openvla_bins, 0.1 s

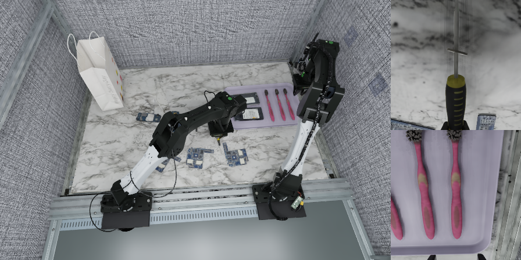R 477 -173 977, 2 50 86, 100 -5 1, 31. L 103 30 963, -3 52 85, 99 -11 11, 9. Camera 902, -2 -48 -88

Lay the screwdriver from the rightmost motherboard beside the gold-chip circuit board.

128 128 128 128 128 128 86 116 114 137 128 131 132 0
